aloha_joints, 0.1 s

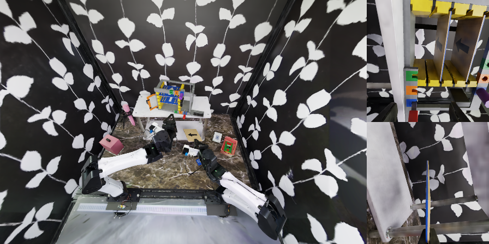R joints 41 48 23 16 23 -69, 283 -143 228, 94 31 -15, 24 -25 94, 3. L joints -60 87 68 25 -53 -90, 334 5 377, 99 -11 6, -5 9 99, 56. Camera -125 -57 908, 64 0 -77, 2 -100 2
[-1.056, 1.513, 1.181, 0.443, -0.928, -1.564, 0.61, 0.724, 0.843, 0.404, 0.278, 0.396, -1.199, 0.03]

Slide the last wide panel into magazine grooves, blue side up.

[-1.085, 1.482, 0.985, 0.711, -0.799, -1.607, 0.61, 0.706, 0.845, 0.424, 0.251, 0.373, -0.808, 0.00]
